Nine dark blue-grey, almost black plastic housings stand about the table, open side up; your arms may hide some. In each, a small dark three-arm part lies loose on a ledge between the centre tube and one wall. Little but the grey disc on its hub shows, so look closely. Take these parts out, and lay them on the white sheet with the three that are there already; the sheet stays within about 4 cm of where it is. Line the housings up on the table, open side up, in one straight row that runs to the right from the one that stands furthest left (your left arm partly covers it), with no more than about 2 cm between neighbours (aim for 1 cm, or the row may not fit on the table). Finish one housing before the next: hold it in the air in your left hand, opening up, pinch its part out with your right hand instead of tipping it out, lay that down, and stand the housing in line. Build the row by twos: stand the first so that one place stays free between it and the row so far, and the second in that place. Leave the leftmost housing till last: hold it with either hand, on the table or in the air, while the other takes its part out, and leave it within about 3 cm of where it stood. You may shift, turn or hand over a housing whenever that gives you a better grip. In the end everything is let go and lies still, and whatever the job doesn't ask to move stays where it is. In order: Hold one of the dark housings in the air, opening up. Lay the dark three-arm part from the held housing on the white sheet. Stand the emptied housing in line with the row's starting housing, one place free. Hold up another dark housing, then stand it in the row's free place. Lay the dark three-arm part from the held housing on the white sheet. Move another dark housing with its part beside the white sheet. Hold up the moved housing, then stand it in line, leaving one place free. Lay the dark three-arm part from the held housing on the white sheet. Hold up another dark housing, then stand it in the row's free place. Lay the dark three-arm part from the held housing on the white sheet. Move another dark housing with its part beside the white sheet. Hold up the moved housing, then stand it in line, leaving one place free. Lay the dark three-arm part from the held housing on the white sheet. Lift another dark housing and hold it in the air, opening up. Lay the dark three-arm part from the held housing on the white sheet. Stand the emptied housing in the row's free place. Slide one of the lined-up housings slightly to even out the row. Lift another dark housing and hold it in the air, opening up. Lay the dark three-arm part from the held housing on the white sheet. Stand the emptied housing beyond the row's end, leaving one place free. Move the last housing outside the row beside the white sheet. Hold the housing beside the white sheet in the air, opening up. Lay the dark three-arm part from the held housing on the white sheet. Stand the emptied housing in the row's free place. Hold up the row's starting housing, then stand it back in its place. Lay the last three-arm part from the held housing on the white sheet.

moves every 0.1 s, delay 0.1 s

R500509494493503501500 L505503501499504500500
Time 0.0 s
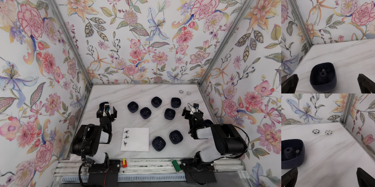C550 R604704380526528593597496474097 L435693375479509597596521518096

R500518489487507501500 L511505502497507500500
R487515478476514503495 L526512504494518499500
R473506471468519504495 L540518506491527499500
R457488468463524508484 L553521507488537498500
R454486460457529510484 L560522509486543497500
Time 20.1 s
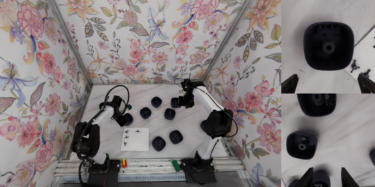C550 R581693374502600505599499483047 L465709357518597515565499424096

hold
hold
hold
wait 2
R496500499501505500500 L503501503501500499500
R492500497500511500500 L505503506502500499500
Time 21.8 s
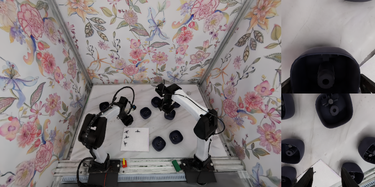C550 R543691362501600502568501426047 L474718363520597515565499424096

R502505499498505498500 L499500503
R502505498498503498500 L498500502
R503505498498503498500 L498500502
R502505499498502498500 L499500502
R502505499499502498500 L499499502500500501492
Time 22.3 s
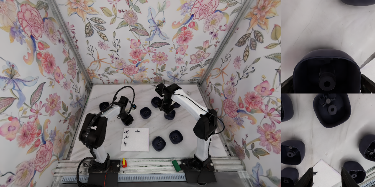C550 R543691361501600502565501424047 L474718364519597515565499424096

R502504499 L499499502500500500492
R502502500 L499500500500500500484
R502501500 L499501498499501500484
R502501500 L500501497499501500485
R502501500 L499501497498501500492
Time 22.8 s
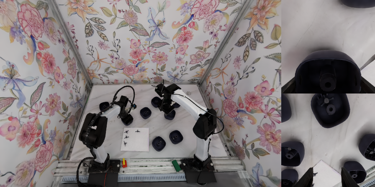C550 R543692361502600501564500423047 L474717365519597516566500424085

R502501500 L499496495498501501492
R502501500 L499491493497502501492
R501501499 L500482500497509501490
L500474510498516500490
L502478533499531499490
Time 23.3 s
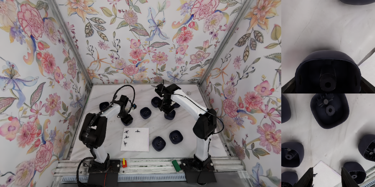C550 R544692361503600501564499423046 L474713366518597513561499421085

L501489547498542498490
L500501557496549499490
L501506557496551498490
L503509543497541498490
L503512528498530497490
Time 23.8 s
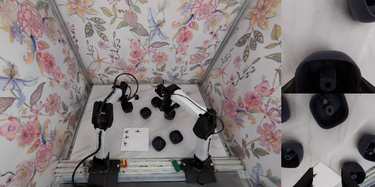C550 R544692361503600501564499423046 L475713397523597507517503401085

L502509503496518498490
L502504494495511497490
L501499491496506497490
L502497493497504497490
L502499495497502497490
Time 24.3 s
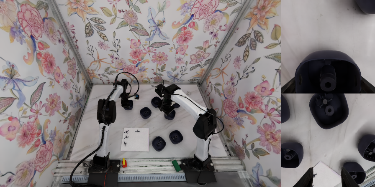C550 R544692361503600501564499423046 L475715398522597501502501400084

L502499496497501497490
L501499497498501497490
L500501497
L500502498
L500502499
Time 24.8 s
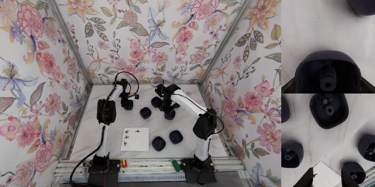C550 R544692361503600501564499423046 L476714398525597499500499400084

L501505499
L500507500
L500509500
L500512499
L500511499
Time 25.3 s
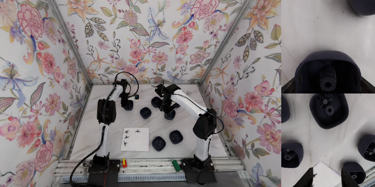C550 R544692361503600501564499423046 L476716397526597498500498400084

L500507500
L501502503502499500514
L501501503502499500513
L500502501501499500510
hold
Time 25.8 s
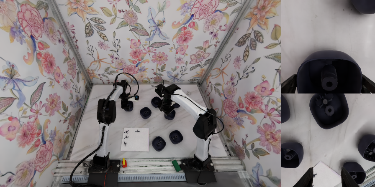C550 R544692361503600501564499423046 L476718397526597498500498400096

L499496497499500501500
L499490496
L500473497499500501500
L500456498499499500500
L506448503503497495500
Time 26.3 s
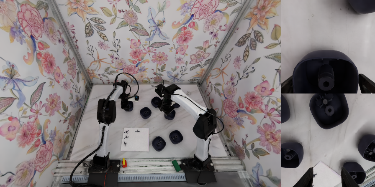C550 R544692361503600501564499423046 L476713397526597498500498400096

L511454502503494491500
L521469491503487480500
L531469488508480469500
L538464481514474459500
L545456489521470452500
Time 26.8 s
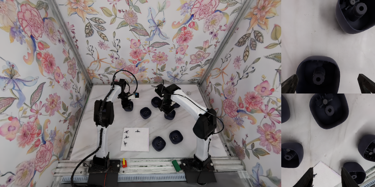C550 R544692361503600501564499423046 L482707387545589502517494402096

L549454493528468449500
L550453495532468448500
L548468489533471452500
L547481477532472454500
L537491476526478463500
